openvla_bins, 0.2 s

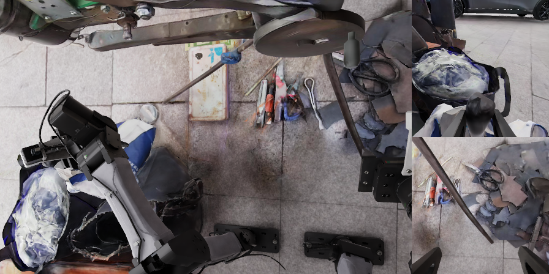R 326 29 470, 24 -48 84, 96 -2 -28, 92. L -363 54 670, -80 39 45, -39 -92 8, 32. Camera 855, -30 -1 -96

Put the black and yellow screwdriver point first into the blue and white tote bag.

128 128 128 128 128 128 255 131 128 139 122 132 129 0
